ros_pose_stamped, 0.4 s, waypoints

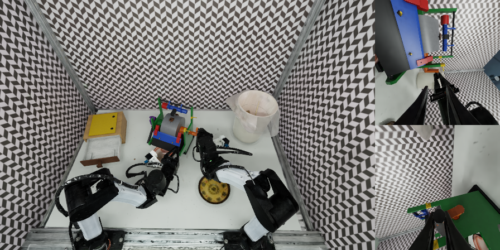R 426 -122 186, 97 9 -24, -25 8 -97, 17. L 323 -5 182, 95 -32 5, -6 -3 100, 34. Camera -103 -68 887, 63 2 -78, 1 -100 -1
right_pose: {position: {x: 0.4263, y: -0.1215, z: 0.1863}, orientation: {x: -0.553, y: 0.559, z: -0.390, w: 0.479}}
right_gripper: {position: 0.0173}
left_pose: {position: {x: 0.3234, y: -0.0054, z: 0.1821}, orientation: {x: 0.569, y: 0.388, z: 0.435, w: 0.580}}
left_gripper: {position: 0.0340}

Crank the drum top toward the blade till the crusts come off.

right_pose: {position: {x: 0.4333, y: -0.1175, z: 0.1866}, orientation: {x: -0.553, y: 0.559, z: -0.390, w: 0.478}}
right_gripper: {position: 0.0006}
left_pose: {position: {x: 0.3234, y: -0.0055, z: 0.1819}, orientation: {x: 0.569, y: 0.388, z: 0.435, w: 0.580}}
left_gripper: {position: 0.0335}
